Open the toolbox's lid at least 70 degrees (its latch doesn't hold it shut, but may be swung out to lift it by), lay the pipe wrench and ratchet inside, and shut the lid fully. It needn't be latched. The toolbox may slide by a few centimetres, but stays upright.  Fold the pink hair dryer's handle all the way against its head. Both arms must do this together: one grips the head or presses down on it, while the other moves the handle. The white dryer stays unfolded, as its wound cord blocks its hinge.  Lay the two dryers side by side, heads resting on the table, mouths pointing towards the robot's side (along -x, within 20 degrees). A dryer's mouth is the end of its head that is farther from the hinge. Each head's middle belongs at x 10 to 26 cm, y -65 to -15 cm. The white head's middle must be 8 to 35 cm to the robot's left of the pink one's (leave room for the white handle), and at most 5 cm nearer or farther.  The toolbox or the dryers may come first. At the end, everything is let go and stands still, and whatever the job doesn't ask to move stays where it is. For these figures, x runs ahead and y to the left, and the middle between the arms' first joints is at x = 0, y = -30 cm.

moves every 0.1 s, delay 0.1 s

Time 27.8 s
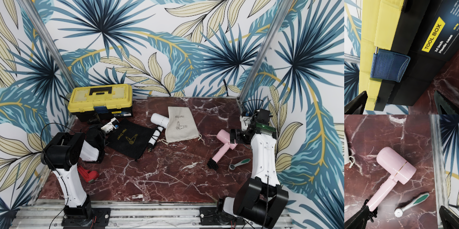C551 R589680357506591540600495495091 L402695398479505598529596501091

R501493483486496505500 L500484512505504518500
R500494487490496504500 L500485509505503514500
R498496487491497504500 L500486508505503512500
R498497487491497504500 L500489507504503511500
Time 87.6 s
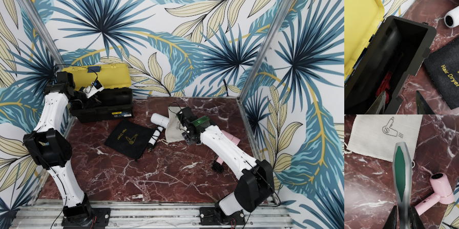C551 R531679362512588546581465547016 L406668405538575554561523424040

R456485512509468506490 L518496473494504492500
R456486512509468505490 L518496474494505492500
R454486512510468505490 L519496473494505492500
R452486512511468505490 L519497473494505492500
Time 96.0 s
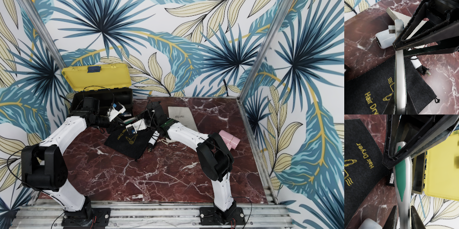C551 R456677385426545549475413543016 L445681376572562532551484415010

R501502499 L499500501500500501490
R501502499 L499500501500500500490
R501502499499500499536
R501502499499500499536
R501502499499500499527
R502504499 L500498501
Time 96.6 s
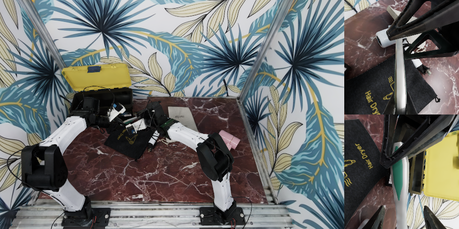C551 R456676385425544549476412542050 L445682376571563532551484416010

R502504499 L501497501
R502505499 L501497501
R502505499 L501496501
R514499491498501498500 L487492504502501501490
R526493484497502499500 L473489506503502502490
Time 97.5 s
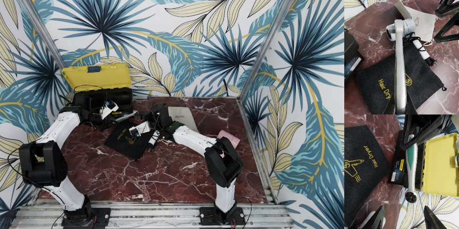C551 R463670379424542550478412542050 L433680379567566533552489416010

R535510489486514501500 L476483500508508512490
R537513492485518501500 L470484499508507515490
R539512495484521502500 L465485499508507518490
R546514492481525503500 L458481502510508522490
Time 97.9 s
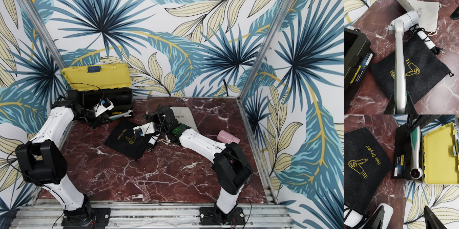C551 R471672375428546553487417554050 L425676380559573533546503411010

R549512492480527504500 L453479503512509524490
R549511492480528504500 L452481501511509525490
R550514491479528504500 L453483500510509525490
R551517490478528503500 L453484502510509525490
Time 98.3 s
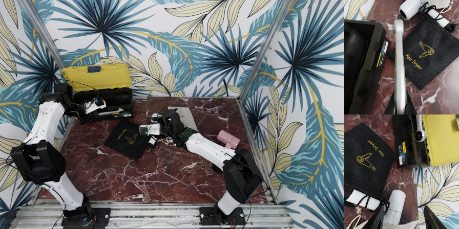C551 R481672373437550560505426567050 L410670382543581539536524410010

R551519489478529503500 L453483505511509525490
R540518492483522501500 L467488504508507518490
R538518491484521501500 L470489513509506516490
R539518491484520500500 L471490522510505515490
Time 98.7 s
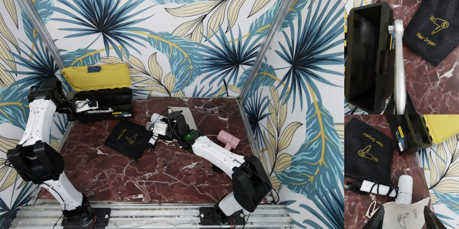C551 R490674372446556563523438575050 L399667383529585543523538410010

R539517490485519500500 L471489527511504513490
R538514489486519500500 L474490535513502510490
R537514489486519500500 L480491542514501508490
R538516488485519500500 L484491550516500506490
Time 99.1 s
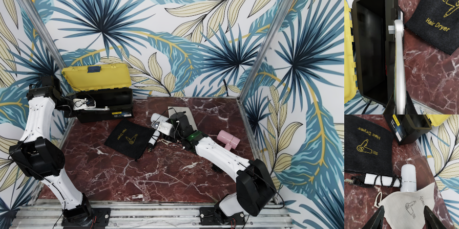C551 R496676370452561564536448577050 L392668391522585548515546412010

R533516489487516499500 L487490542514500505490
R534516489487516499500 L489489544514500504490
R534515488488517499500 L490487546515499503490
R537515487487518500500 L490486553517499503490
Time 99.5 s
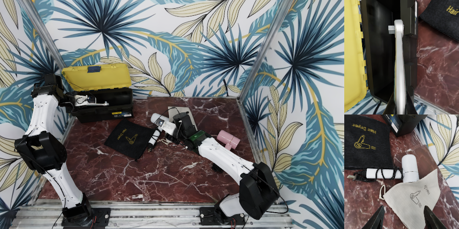C551 R502677369458565563547456577050 L388670402519581555513554417010

R534514488489516499500 L493488544514499502490
R534514488489517499500 L494496541510498503490
R535515487488518499500 L494503539508497503490
R538515486487519500500 L493508540506495503490
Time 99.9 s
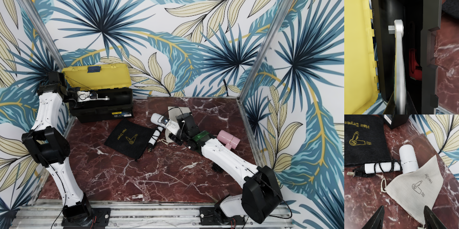C551 R508678368463569563558464573050 L387673414517578560510559420010

R540514485488521500500 L494520530500494504490
R540514484488521500500 L494526519495492504490
R539515484488521500500 L495530510492491505490
R532514486490517499500 L496518505494492503490
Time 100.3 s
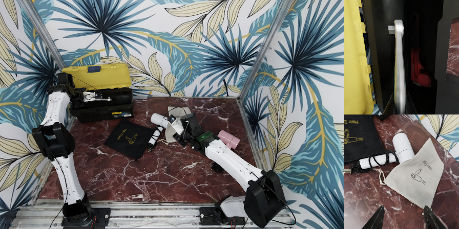C551 R515679366470572562570473566050 L386685420512582555511554417010

R535514486489519499505 L495520505494492503490
R537515484489520499505 L494523506493492504490
R537513484490520499500 L494522508494492504490
R542513483489523499500 L496527510495493504490
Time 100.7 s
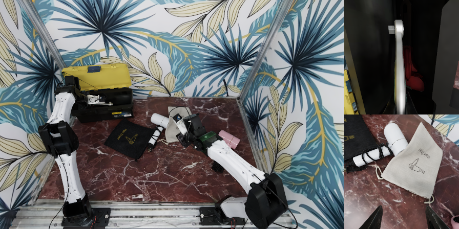C551 R521681365476575561580480556055 L385694421506587548512547413010

R544514482489526500500 L496528511495493504490
R549515481488529501500 L495515510498494503490
R550515479488531501500 L496509506499495501490
R550515478487531501506 L496508499498495501520
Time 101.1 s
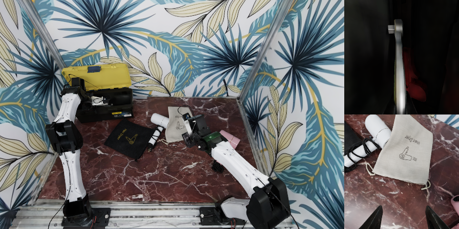C551 R530682363485579560592488538055 L385700424503588547513546412010

R549515478487532501506 L496507498497496501520
R547515478487529500505 L496493494499496501517
R543513478488527500500 L499480485499496500500
R538510479490524499500 L499472482500496500500
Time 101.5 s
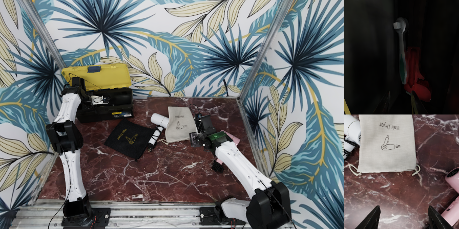C551 R540685361496584554599496513062 L385699426501587549513549414029

R536508479491522499500 L500458479502496500500
R535506480492521499500 L500448479504497501500
R536505480492522499500 L500441482506497501500
R529504482493517498500 L500451487506497501500
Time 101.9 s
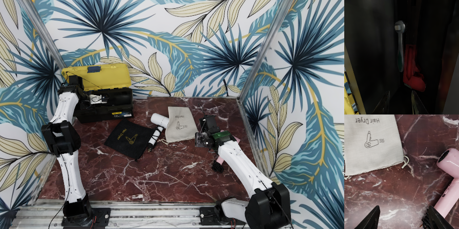C551 R547686359502587550600501495062 L386689421501586551513550414029

R530504482492517498505 L502452489509497502511
R532504482492519498505 L505450491513496503511
R533504482492520499500 L506448493515496503506
R536507482491523500500 L509437500523496505512
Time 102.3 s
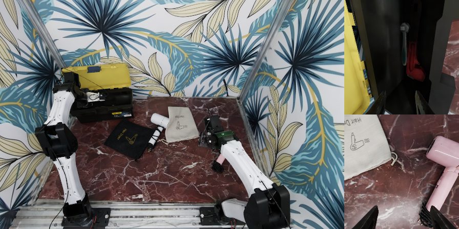C551 R554688357507589545598503479067 L388680416499584555513554417039

R538511482490525500500 L511432506528495506512
R541519483489528501500 L511433506531494506518
R539526483488529501500 L510430510534494506512
R535535486489526500500 L507433511532494505518
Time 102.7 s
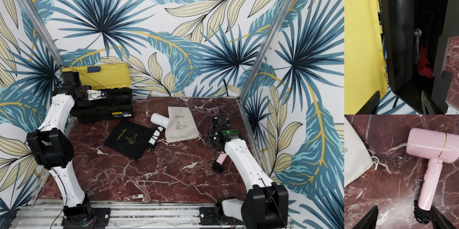C551 R564691356513592538589505456067 L393668416495570571510571430062

R531542487490524500500 L505435511531494505512
R528547488491522499500 L503438510529494504507
R521534488493516498500 L505437508530494504512
R515518490495510497500 L507432509532494504511
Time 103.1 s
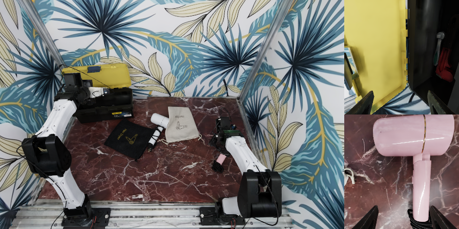C551 R570704356517594528578504438067 L397657418490553584506585447079

R511505490497506496500 L503438522532494504506
R511504488496504496500 L498445533530495503500
R510505485494504495500 L493456535526495502500
R510505484493503495500 L491473536519495501495
